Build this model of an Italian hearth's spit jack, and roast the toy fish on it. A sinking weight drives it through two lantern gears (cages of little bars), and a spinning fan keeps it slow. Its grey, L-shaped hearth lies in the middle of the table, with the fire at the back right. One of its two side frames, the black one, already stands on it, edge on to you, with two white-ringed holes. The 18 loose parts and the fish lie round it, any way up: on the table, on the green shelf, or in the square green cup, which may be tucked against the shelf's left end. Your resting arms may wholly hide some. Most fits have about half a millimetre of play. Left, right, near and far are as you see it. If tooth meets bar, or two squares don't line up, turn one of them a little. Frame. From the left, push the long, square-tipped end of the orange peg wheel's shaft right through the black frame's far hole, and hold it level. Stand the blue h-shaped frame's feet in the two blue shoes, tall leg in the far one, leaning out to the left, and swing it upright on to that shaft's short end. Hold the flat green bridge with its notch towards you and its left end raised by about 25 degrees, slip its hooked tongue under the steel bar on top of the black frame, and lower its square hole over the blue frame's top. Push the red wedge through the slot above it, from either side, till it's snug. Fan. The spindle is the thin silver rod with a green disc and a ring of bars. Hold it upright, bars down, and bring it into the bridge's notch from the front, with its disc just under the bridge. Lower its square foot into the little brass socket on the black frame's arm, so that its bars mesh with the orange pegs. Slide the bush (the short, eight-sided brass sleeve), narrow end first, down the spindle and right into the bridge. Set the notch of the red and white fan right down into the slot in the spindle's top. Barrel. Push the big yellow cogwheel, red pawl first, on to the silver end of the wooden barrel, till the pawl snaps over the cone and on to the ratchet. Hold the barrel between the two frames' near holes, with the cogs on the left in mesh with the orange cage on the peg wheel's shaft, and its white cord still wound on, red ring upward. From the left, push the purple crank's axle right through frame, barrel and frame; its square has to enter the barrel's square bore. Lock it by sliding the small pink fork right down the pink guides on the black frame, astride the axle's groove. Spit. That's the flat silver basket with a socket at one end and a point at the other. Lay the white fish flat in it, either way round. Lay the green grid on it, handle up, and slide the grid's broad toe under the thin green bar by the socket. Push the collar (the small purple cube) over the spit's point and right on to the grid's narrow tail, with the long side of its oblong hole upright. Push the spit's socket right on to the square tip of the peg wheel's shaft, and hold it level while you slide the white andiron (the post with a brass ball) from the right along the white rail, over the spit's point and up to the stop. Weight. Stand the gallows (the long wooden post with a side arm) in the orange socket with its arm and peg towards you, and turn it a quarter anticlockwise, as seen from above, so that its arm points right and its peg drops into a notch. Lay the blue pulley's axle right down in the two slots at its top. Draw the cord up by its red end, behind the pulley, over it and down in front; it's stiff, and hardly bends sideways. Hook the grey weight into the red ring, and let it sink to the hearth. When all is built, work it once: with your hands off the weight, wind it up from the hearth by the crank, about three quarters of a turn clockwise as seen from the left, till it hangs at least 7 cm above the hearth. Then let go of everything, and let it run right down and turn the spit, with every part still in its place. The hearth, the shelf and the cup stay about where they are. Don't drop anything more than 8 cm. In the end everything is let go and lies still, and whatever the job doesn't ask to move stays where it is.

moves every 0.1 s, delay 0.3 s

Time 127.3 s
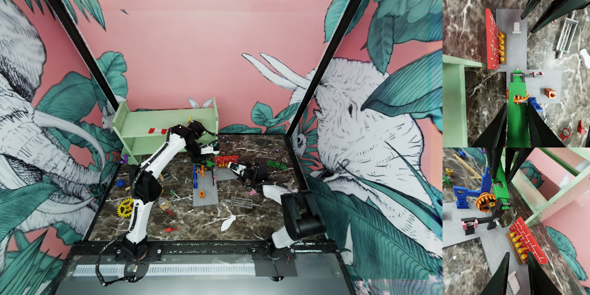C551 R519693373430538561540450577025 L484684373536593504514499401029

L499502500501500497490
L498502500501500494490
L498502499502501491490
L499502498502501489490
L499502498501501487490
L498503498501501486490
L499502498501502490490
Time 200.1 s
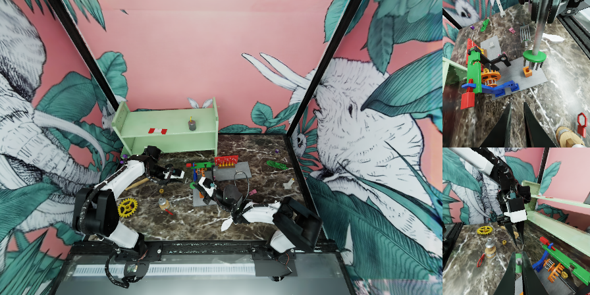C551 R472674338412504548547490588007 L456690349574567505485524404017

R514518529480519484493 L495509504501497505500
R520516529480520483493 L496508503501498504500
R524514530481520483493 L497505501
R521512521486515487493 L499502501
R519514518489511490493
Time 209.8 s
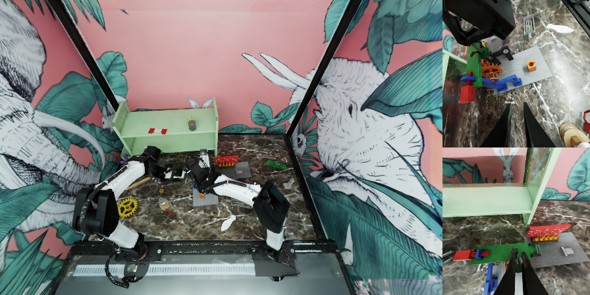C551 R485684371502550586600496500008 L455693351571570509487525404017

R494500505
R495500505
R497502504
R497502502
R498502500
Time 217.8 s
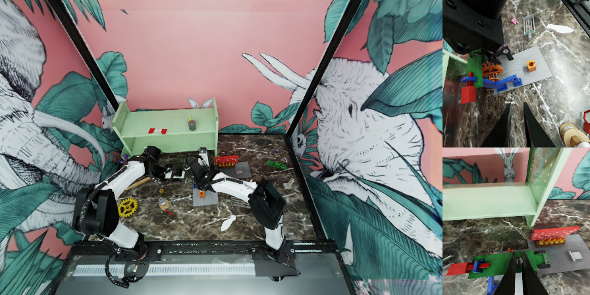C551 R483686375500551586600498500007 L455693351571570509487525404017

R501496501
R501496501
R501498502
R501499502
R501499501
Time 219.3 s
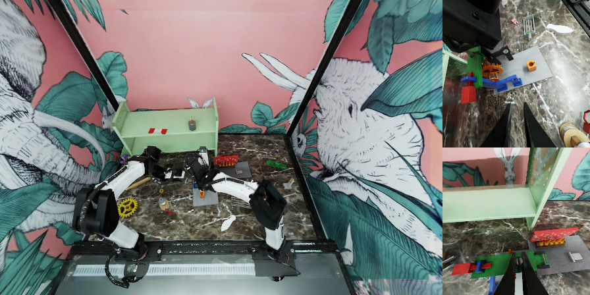C551 R483684375500550587600500500007 L455693351571570509487525404017

R503504501
R503505501
R502506500
R500505500
R499507499
R500509499498499499493
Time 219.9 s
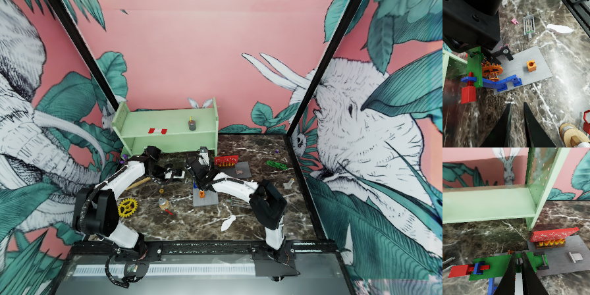C551 R483685376500550587600500500007 L455692351571570509487525404017

R500509499
R499510498
R499513498497499498493
R499513498497499498493
R500516497496499497493
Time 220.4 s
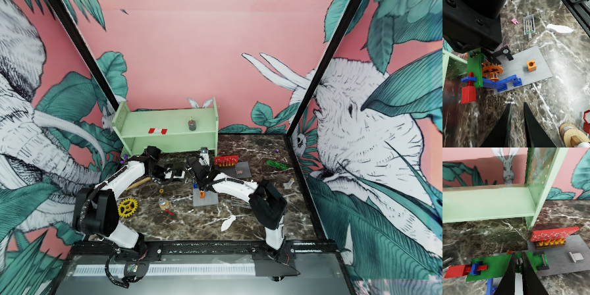C551 R484686376500550587600500500007 L455692351571570509487525404017

R501519496495498496493
R501520496495498496493
R501523495494498495493
R502526494493498494493
R502527494493498494493
R502530493492498493493
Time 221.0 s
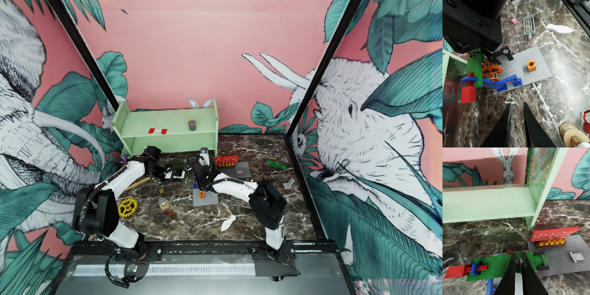C551 R484686376500549587600501500007 L455692351571570509487525404017

R503533492491497492493
R503534491490497492493
R504536490490497491493
R504539490489497491493
R505541489488497490493
R505540489488497490493
R505540489488497490493
R504537490489497491493
R504534491490497492493
R504533492491498492493
R503530492492498493493
R503527493493498494493
R503526494493498494493
R502523495494498494493
R501520495495499495493
R501519496495499495493
R501516497496499496493
R500513498497499497493
R500512498497499497493
R500509499498500498493
R499506500499500499493
R499505500
R499505500
R499505500
R499505500
R499505500
R499505500
R499505500
R499504500
R499504500
R499504500
R499504500
R499504500
R499504500
R499504500
R499504500
R499504500
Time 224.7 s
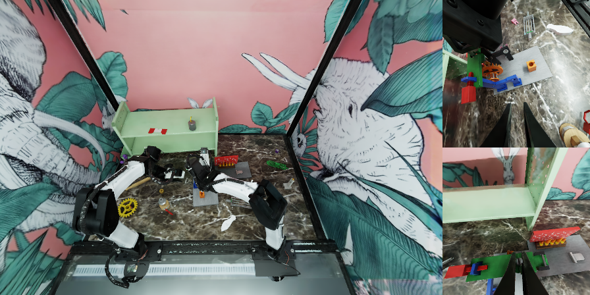C551 R484686376500549587600501500008 L455692351571570509487525404017

R499504500
R500504500
R500504500
R500504500
R500500501
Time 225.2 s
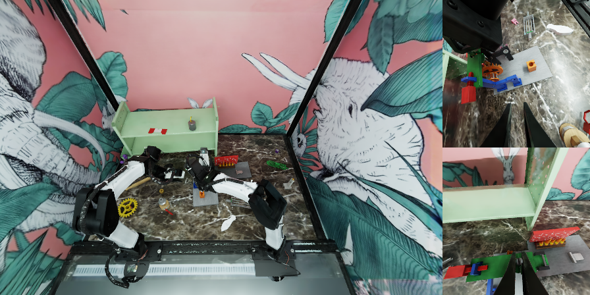C551 R484686376501549587600500499007 L455692351571570509487525404017

R501497501500500500493
R499495499
R497493498499499500493
R497492498
R497493498
R498493498
R498493498
R499493498
R499493498
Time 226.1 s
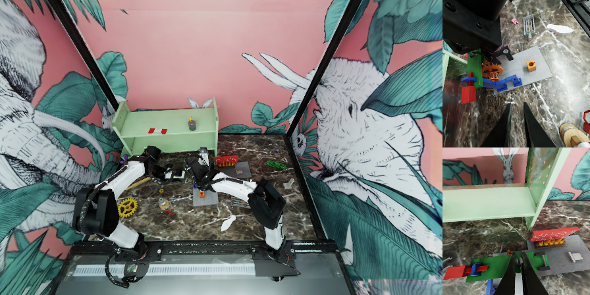C551 R483686376501550587600498499007 L455692351571570509487525404017

R499493499
R499492499
R500491500
R500492500
R500492500
R500492500
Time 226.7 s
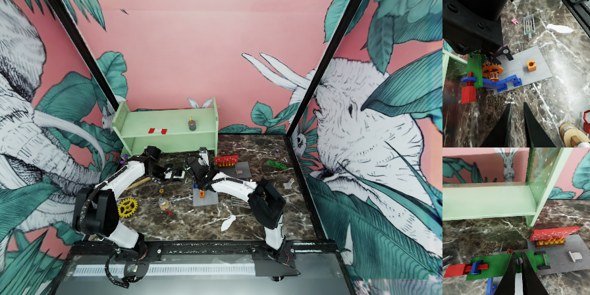C551 R483686376501551586600498500007 L455692351571570509487525404017

R500492500
R500493500
R500493500
R500493500
R500494500
R500496500
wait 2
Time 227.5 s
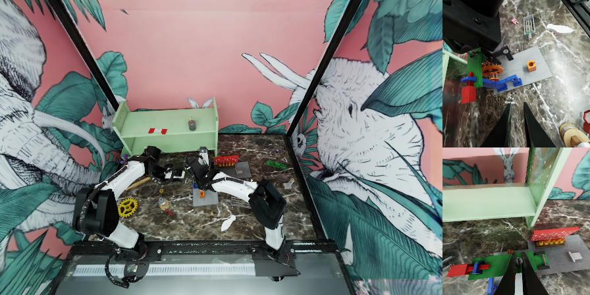C551 R483685376500551586600499500007 L455692351571570509487525404017

hold
R500502500
R500503500
R500504500501500499493
R500505500
R501505500
R501506499
R502507499
R502507499
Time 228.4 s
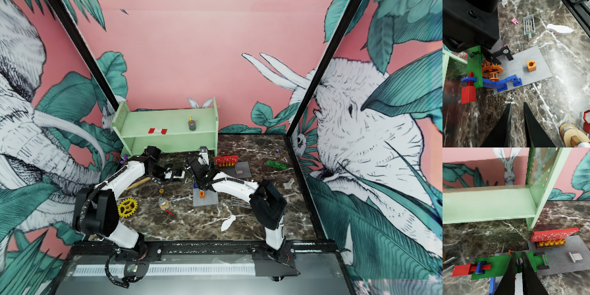C551 R483684376500550587600500500007 L455692351571570509487525404017

R502507499
R502508499
R502509499
R501508499
R500509499
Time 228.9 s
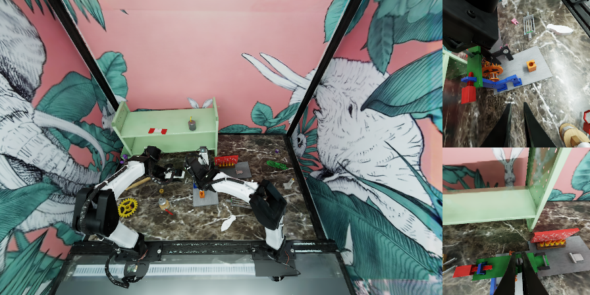C551 R483684376500549587600501500007 L455692351571570509487525404017

R500511499499499498493
R500510499
R500511499498499498493
R500512499498499498493
R500513499497499498493
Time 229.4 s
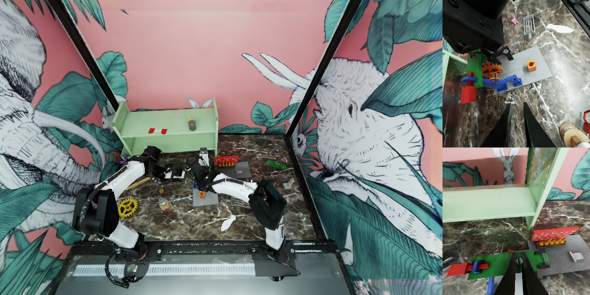C551 R483686375500549587600500500007 L455692351571570509487525404017

R500515498496499497493
R501518497495499496493
R501519497495498496493
R502522496494498495493
R502524495493498494493
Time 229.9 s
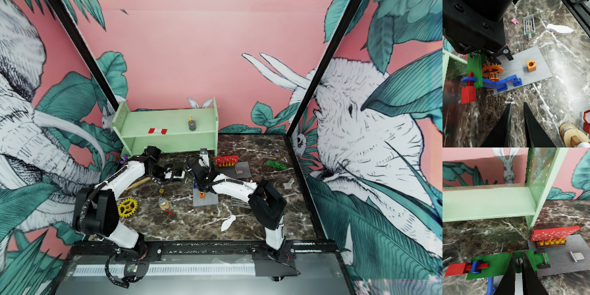C551 R483686375500549587600500500007 L455692351571570509487525404017

R502525495493498494493
R503528494492498493493
R504531493491497492493
R504532493491497492493
R505535492490497491493
R505537491489497490493
R505538491488497490493
R505538491488497490493
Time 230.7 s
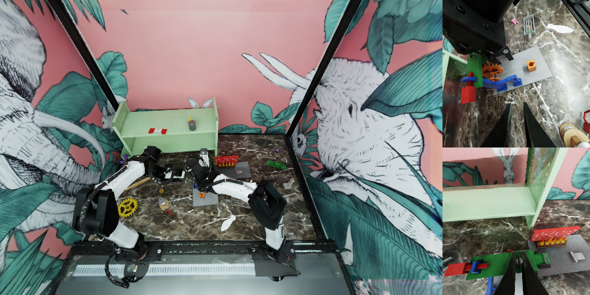C551 R483687375500549587600500500007 L455692351571570509487525404017

R505538491488497490493
R505534492489497491493
R504531492490497491493
R504527493491498492493
R504525494492498493493
R503522494493498494493
R503521495493498494493
R503518496494498495493
R502515496495499495493
R502513497496499496493
R501511498497499497493
R501508499497499497493
R501506499498499498493
R500504500499500498493
R500501501500500499493
R499499501
R499499501
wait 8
